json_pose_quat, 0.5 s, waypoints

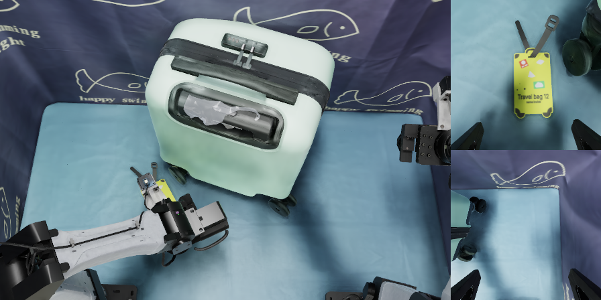R 274 -353 304, 46 1 -89, -1 -100 -2, 95. L 183 159 79, 47 29 -84, 51 -86 -1, 91. Camera -79 10 1061, 40 1 -92, 3 -100 0
{"right": {"position": [0.274, -0.353, 0.304], "rotation": [0.009, -0.971, 0.008, -0.239], "gripper": 0.095}, "left": {"position": [0.183, 0.159, 0.079], "rotation": [0.080, -0.924, -0.255, -0.274], "gripper": 0.091}}

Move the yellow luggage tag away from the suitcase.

{"left": {"position": [0.187, 0.140, 0.069], "rotation": [0.093, -0.908, -0.286, -0.293], "gripper": 0.090}}
